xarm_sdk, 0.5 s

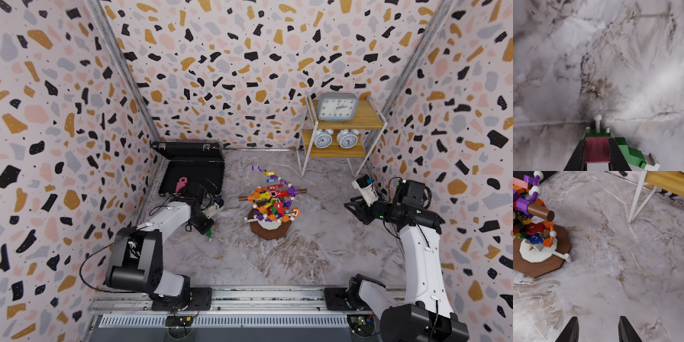R 257 -285 237, 62 45 -65, 58 -82 -1, 31. L 259 249 40, 16 -16 -97, -68 -73 1, 19. Camera -129 62 879, 64 -2 -77, 0 -100 2
right.set_servo_cartesian([257.5, -285.4, 236.6, -179.1, -49.6, 34.7])
right.set_gripper_position(278)
left.set_servo_cartesian([259.1, 248.6, 40.5, 179.6, -12.9, -42.9])
left.set_gripper_position(174)

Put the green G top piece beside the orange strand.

right.set_servo_cartesian([257.3, -285.3, 236.5, -178.9, -49.5, 34.6])
right.set_gripper_position(286)
left.set_servo_cartesian([267.4, 247.4, 74.4, 180.9, -14.8, -43.3])
left.set_gripper_position(0)
